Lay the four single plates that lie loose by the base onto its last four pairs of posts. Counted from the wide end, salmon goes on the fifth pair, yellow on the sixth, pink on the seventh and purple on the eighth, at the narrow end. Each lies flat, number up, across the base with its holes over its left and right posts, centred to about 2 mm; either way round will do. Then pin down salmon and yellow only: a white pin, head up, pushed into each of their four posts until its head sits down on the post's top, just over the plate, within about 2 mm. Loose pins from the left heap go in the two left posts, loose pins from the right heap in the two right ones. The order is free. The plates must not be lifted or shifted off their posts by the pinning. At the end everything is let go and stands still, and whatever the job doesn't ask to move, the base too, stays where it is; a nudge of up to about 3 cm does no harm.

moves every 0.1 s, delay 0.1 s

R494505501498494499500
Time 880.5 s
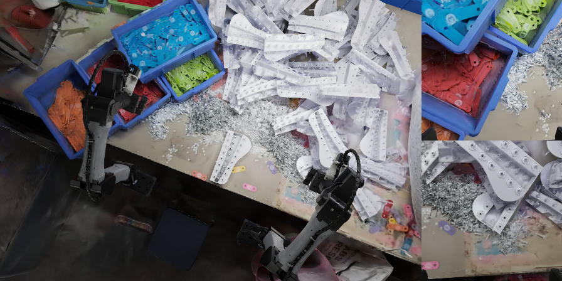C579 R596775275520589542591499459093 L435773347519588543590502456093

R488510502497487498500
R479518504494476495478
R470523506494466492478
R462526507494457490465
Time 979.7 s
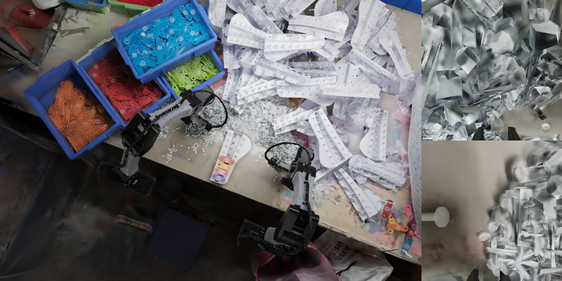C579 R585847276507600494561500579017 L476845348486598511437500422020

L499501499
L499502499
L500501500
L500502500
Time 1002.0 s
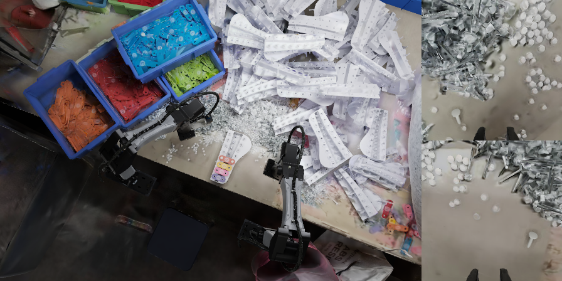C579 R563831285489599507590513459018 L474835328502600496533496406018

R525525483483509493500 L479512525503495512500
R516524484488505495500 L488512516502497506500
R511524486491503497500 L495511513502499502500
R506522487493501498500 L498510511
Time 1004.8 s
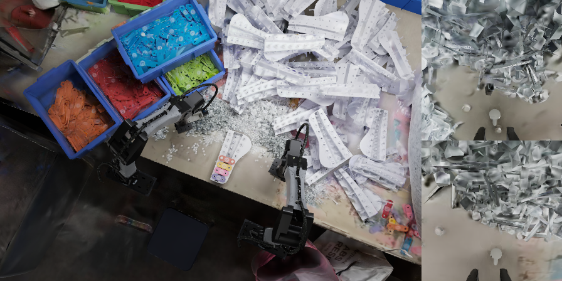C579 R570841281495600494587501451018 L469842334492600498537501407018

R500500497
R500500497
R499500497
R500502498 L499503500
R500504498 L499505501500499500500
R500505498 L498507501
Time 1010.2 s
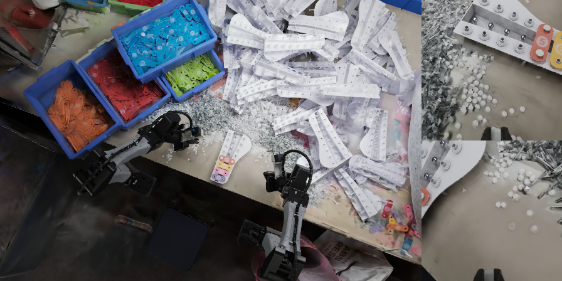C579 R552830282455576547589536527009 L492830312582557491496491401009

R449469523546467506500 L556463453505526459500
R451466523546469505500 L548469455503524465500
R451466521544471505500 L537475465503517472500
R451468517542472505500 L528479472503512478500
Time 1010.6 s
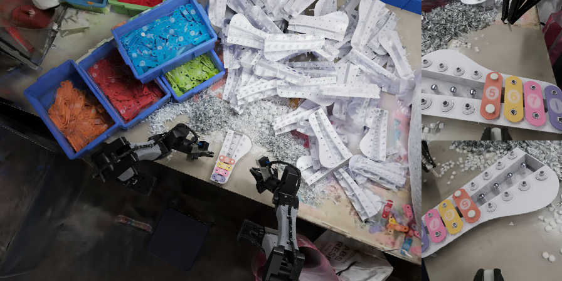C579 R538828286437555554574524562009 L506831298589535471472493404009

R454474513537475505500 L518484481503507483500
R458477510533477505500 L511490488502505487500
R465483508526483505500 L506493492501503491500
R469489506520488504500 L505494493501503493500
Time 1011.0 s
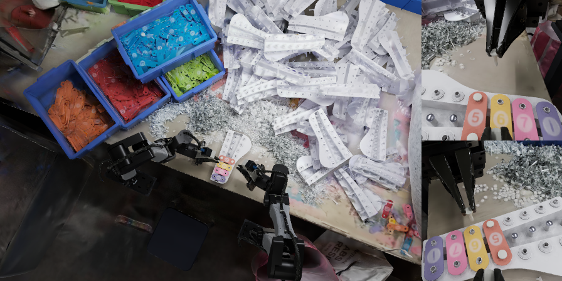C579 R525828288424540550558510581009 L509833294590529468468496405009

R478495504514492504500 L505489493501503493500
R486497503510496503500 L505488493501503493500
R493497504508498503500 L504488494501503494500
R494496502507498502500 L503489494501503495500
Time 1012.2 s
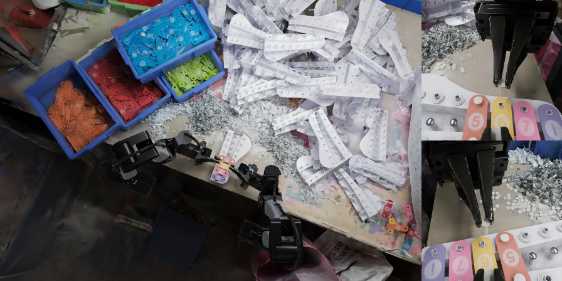C579 R521832288420535549554505584009 L510832294591526468467498405009

R496492501504498501500 L502493494500503497500
R496492501504498501500 L502493495500502497500
R496492501504498501500 L501493495500502497500
R496492501504498501500 L501493495500502497500
R496492501504498501500 L501493495500502497500
R497493501504499501500 L502493495501502497500
R498494501503499501500 L502492495501502497500
R499495500 L502493496501502497500
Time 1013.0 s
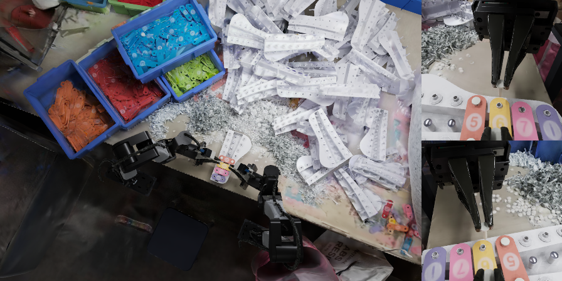C579 R520831289420534549553503585009 L510832293591526467467497406009

R499496500 L501493497500502497500
R499497500 L501493497500502497500
R499497500 L501493497500502497500
R499497499 L501494497501502497500
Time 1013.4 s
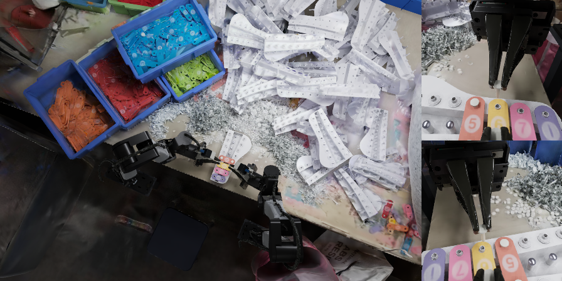C579 R520831289420534549553503585009 L510832293591526467467497406009

R499497499 L501494497
R499497499 L501495498
R499497499 L501495498
R499497499 L501495498
R499497499 L501495498
R499499500 L501495498
R499501500 L501495498
R499503500 L502497498
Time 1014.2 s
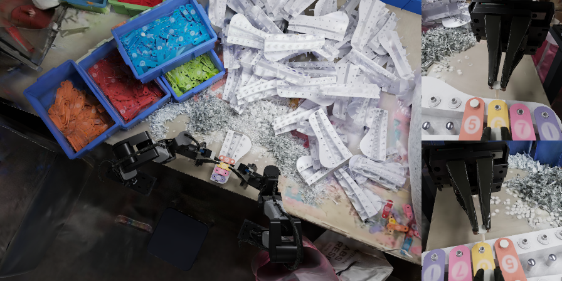C579 R520830289420533550553502585009 L510832293591525467466498406009

R499506500 L502500498500501497500
R499508500 L502500498
R499508500 L502500498
R499506499 L502496497
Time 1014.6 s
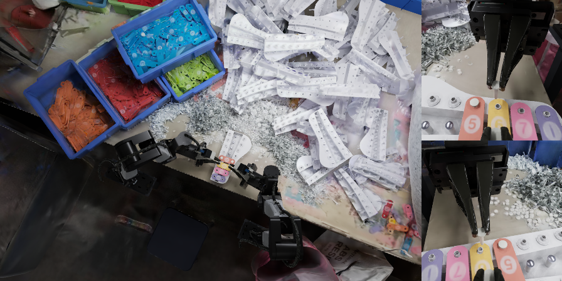C579 R520831290420533550553502585009 L510833293591524467466498406009

R499505499 L501496497
R499504499 L501497497
R499504499 L501498498
R499504499 L501498498
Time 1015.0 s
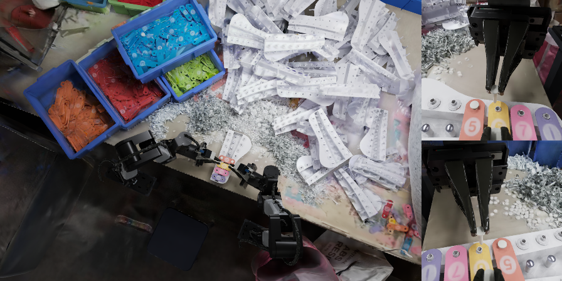C579 R520831290420532550553501585009 L510832293591524467466498406009

R499504498 L501498498
R499504499 L501498498
R500502499 L501498498
L501498498
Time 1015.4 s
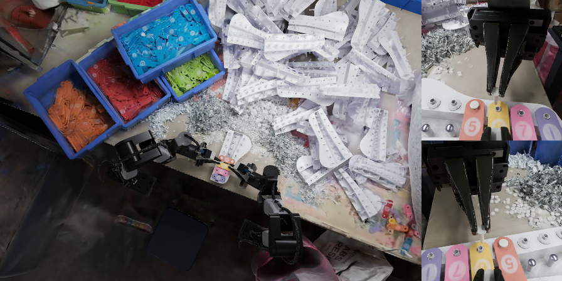C579 R520832289419533549553502585009 L510832293591524467466498406009

L500499498
hold
hold
hold
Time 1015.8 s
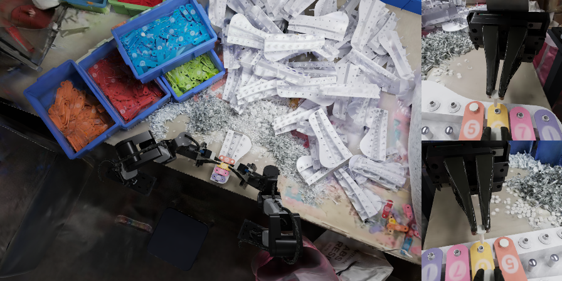C579 R519832289419533549553503585009 L510831293591523466466499406009

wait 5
R500502500
R500504499499500500500
R500505499498500500500
R500503500
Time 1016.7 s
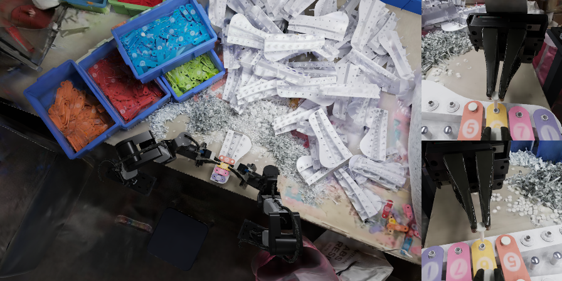C579 R519834289419534548553505585009 L510832293591523466466499406009

R500503500499500500500
R500503500
R500503500499500500500
R500503500
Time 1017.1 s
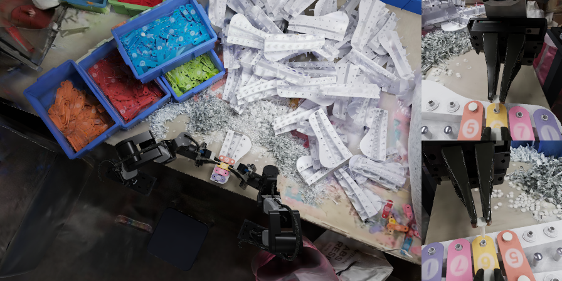C579 R519835289419534548553506585009 L510832293591523466465499406009

R500502500499500500500 L500502500
L500504500
R500504500 L500505501
R500506500 L500504501
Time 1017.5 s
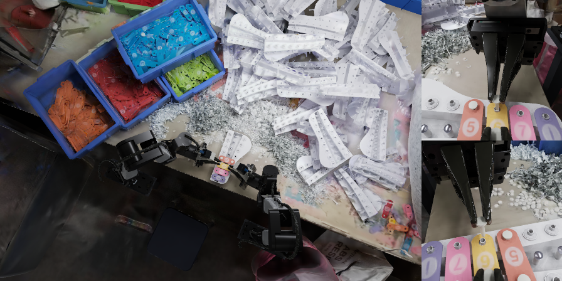C579 R519836288419535547553506585009 L510833292591523466465498406009

R500506500
R500506500
R501505501
R501504501
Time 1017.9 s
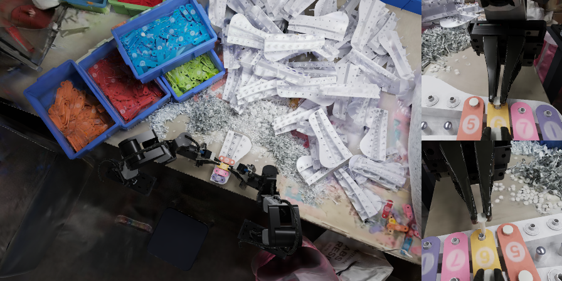C579 R519838288419535547552508585009 L510833292591523466465498406009

R501503501
R501503500
R501503500
R501503500
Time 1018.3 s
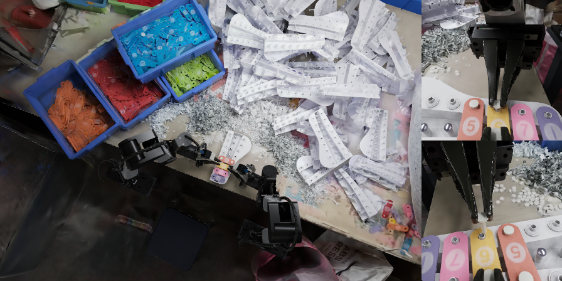C579 R519838288418534547552507585009 L510833292591523466465498406009

R501503500
R501503500
R501502500
R501502500
R501502500
R501502500
R501503500
R501502500
R501502500
R501502500
R501502500
R502502500
R502502500
R501502500
R501502500
R501502500
R501502500
R501502500
R501502500
R501502500
R501502500
R501502500499501500510 L500502500
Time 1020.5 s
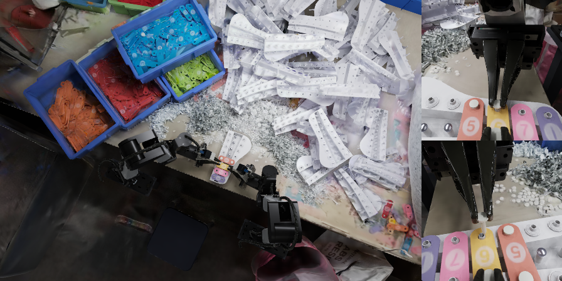C579 R519838288418534547552506585009 L510833292591523466465498406009

R501501500499501500510 L500503500500500501500
R501499500499501499507 L500505500
R501497500 L499506500499500502500
R501496500 L499507500
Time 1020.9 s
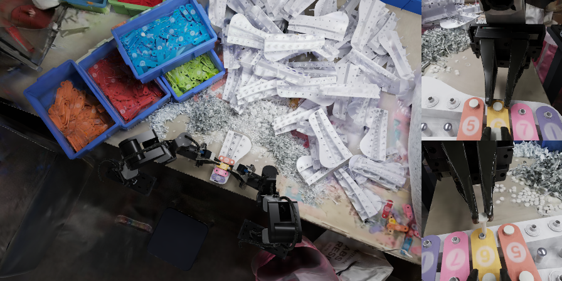C579 R519838288419534547552507585017 L510834292591523466465498406009

R501494501 L499506499
R501494502 L499506499
R501494502 L500504499
R500494503 L500506500
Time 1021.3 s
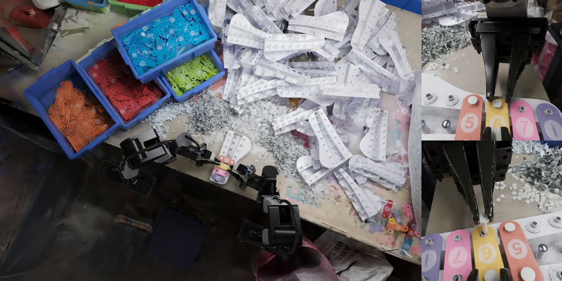C579 R519838287419536547552508585017 L510835292591523466465498406009

R500494503 L499509500
R500494503 L499511500
R500494504 L499513500499500503500
R500494503 L499514500499499504500
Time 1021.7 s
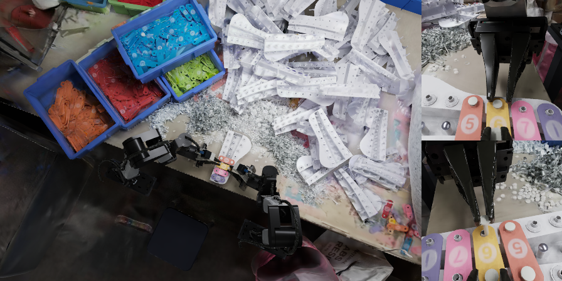C579 R519838287419536546552509585017 L510836292591523465465498406009

R500494504 L499514500499499503500
R500494504 L499514500499499503500
R500500500500500500500 L500500500500500500500
L500500500500500500500
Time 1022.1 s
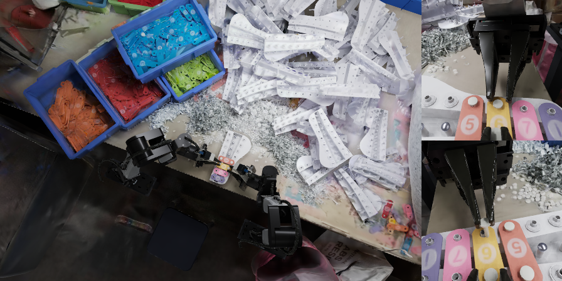C579 R519838287419536546552509585017 L510836292591521465464500407009

hold
hold
L499492499500501500500
L499484498500502499500
L498478498
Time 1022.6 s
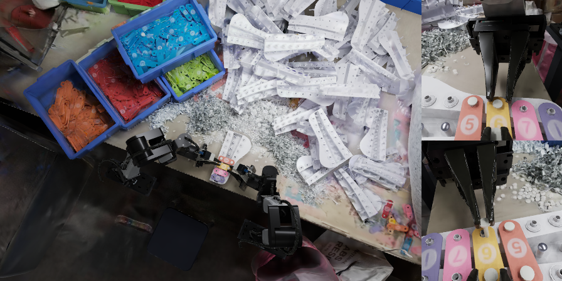C579 R519838287419536546552509585017 L510835292591521464464500407009

L498476498
L497485501500500501500
L496495504
L496505504499499503500
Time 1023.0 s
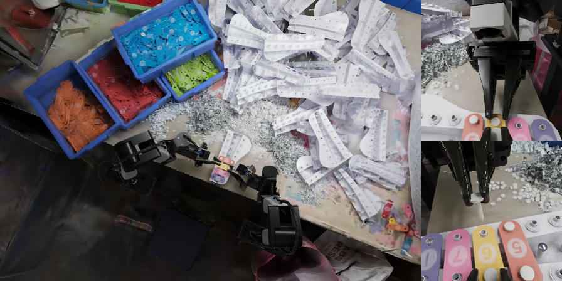C579 R519838287419536546552509585017 L510828291591518463462502407009

L496510504499499503500
L497508502
L498509500
L500507498501501500500
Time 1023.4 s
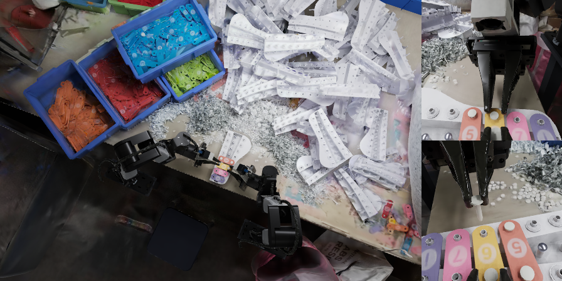C579 R519838287419536546552509585017 L509830292591521463463499407009

L501505497
L501504498
L501503499
L501502501502499499500
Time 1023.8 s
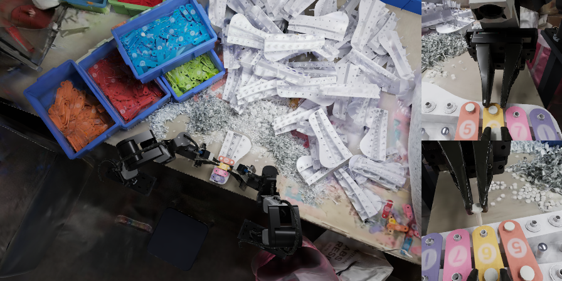C579 R519838287419536546552509585017 L509832291591521463463499407009

L502501502501498499500
L502500502
L502500502
L501501502
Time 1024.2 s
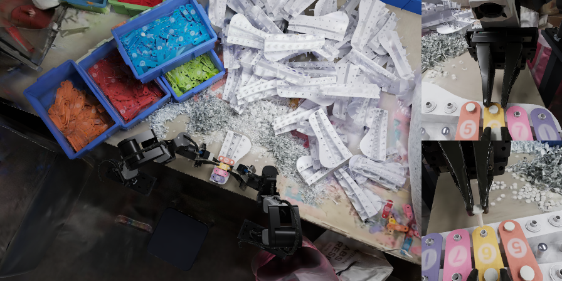C579 R519838287419536546552509585017 L509832292591521463463499407009

L501501502
L501501502
L501501502
L501501502
L501501502
L501501502
L501501502
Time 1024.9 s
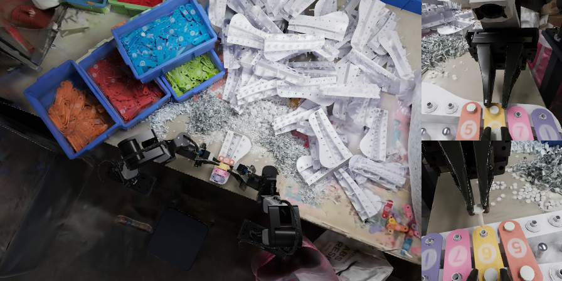C579 R519838287419536546552509585017 L510832292591520464463500407009

hold
hold
hold
hold
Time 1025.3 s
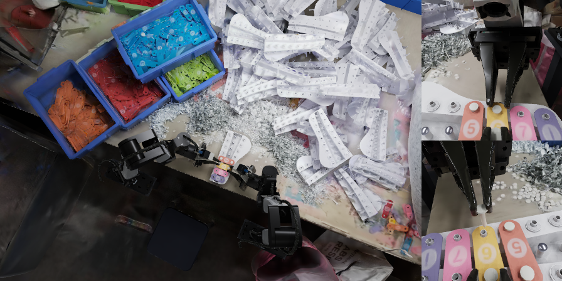C579 R519838287419536546552509585017 L510832292591521465464500407009

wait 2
L500502499
L500504499500500502500
L499505499
L499506499499500502500
L498507499499500503500
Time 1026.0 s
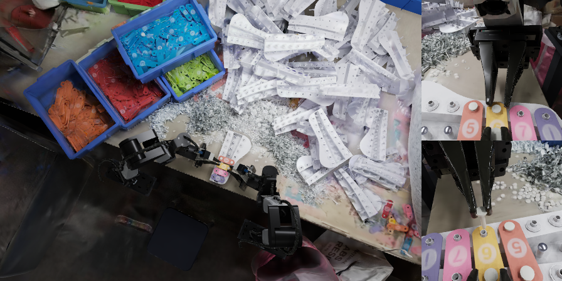C579 R519838287419536546552509585017 L510833292591521465464500407009

L498508500498500503500
L499507500
L499508499498500503500
L499505500
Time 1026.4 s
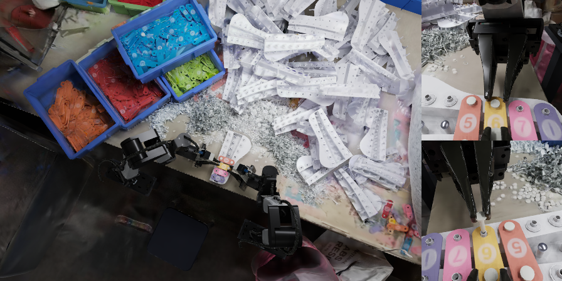C579 R519838287419536546552509585017 L509835292591523465464497407009

hold
L500503500
L500506500
L500508500
L500507500
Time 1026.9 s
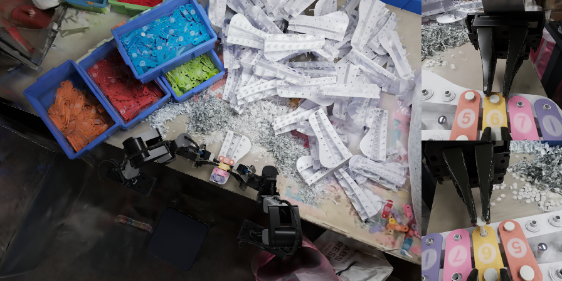C579 R519838287419536546552509585017 L509837292591524465464497407009

L500500500
L500500500
hold
hold
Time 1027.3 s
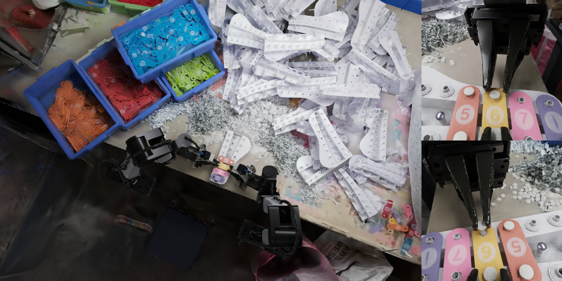C579 R519838287419536546552509585018 L509838292591524465465497407009

hold
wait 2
L501500500500500499500
L501502500
L500503500
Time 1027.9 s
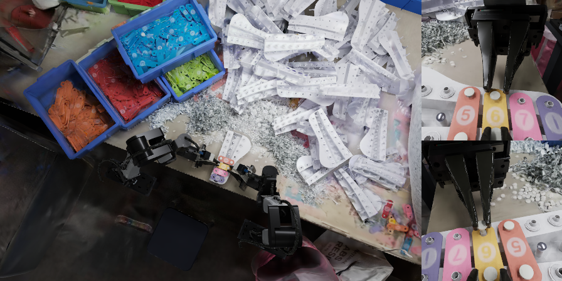C579 R519838287419536546552509585018 L509838292591523465465497407009

L500503500
L500503500
L500503500
L500503499
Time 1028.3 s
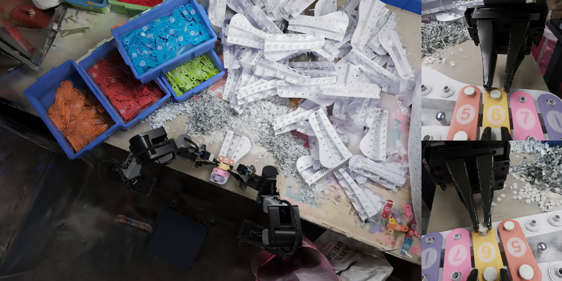C579 R519838287419536546552509585018 L509839292591522465464498407009

L499503500
L499503500
L499503500
L499503500
L499503499
L499503499
L499503500
L499503500
L499503500
L499503499
L499503500
L499503500
L499503499
L499503500
L499503500
L499503500
L499503499
L499503500
L499503500
L500503500
L499503500
L500503500
L499503499
R500490503501500500500 L499502500499500502510
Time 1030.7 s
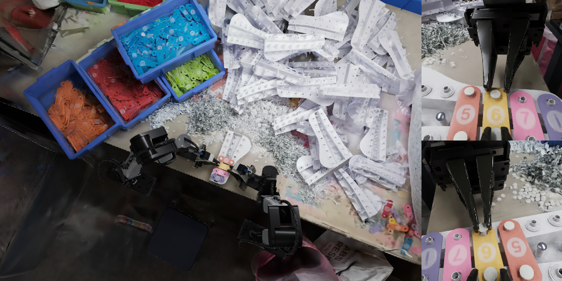C579 R519838287419536546552509585018 L509839292591522465464498407009

R500480505503500500500 L499502500499500502510
R505480493494501496515 L500494500499500502508
R509483482485501493515 L500486500
R523481474483501488522 L488490498497499512515
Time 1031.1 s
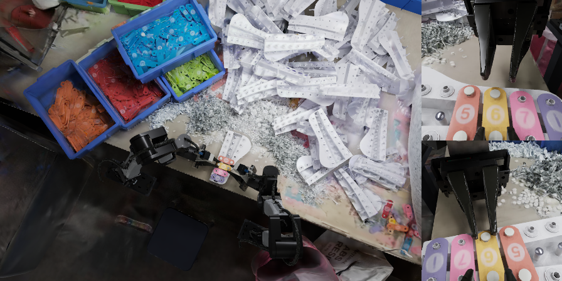C579 R520831286420538547553508584032 L509838292591523465464497407019

R535483469484501485514 L477496496496499523514
R545484472488499482507 L461492501499499526521
R546485473492495481500 L450489506503500527515
R535491477494492484500 L446484517507500523508
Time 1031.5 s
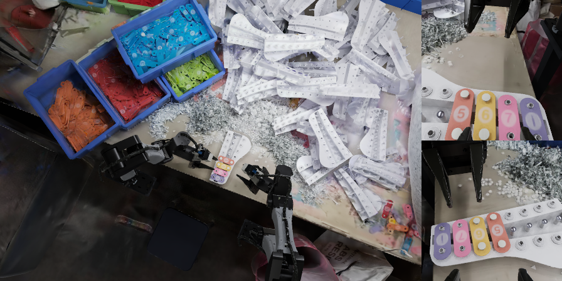C579 R535821284431553548559503581045 L502829292588535467466495406046

R523494480496491488500 L447480520510503520500
R508501483495492493500 L457483515509505516500
R502502488496494497500 L467489505507508512500
R500500493498496499500 L477500493502508509500
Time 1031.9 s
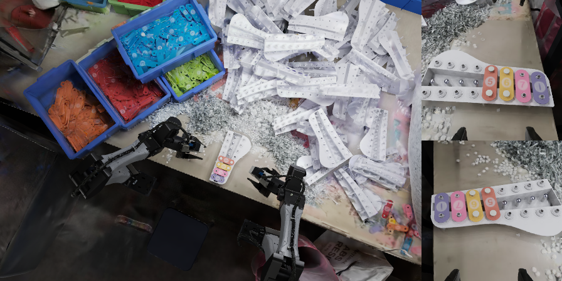C579 R540821279434562542553500585045 L492820302583549474469503405047

R501497498 L484503491500507506500
R501495501 L491497493500505502500
R501495502 L496492496500503499500
R501495503 L499489499501502498500
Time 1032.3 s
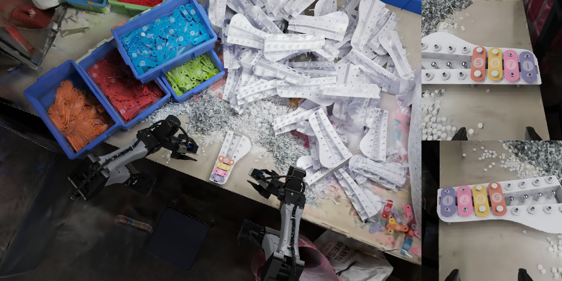C579 R540821278433562541552500586045 L488824300578555471465500406047

R501495503 L500488500501502497500
R501495503 L500488500501502497500
R501495503 L500487500501502497500
R501495503 L501487500501502497500
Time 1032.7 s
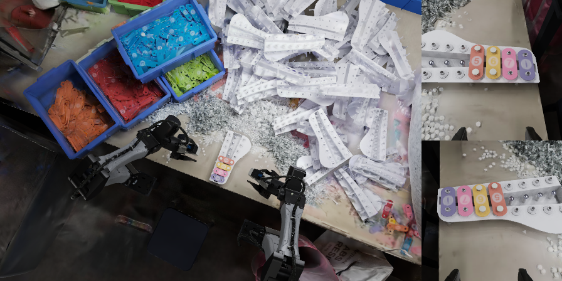C579 R540821278433562541552500586045 L488824300578556470465499406047

R501495503 L501487501501502497500
R501496502 L501487501501502496500
R501497501 L501487501501502496500
L501488500501502497500
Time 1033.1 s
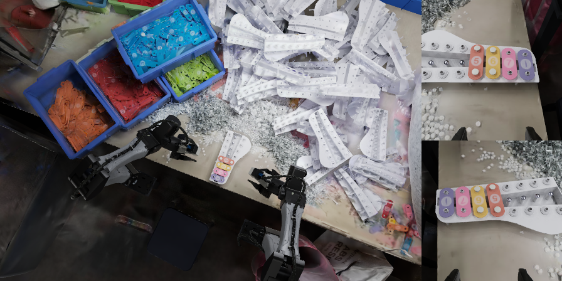C579 R541820279433562541552499586045 L488824300578556470465499406047

L501488500501502497500
L501488500501502497500
R499498501 L501488500501502497500
L501488500501502497500
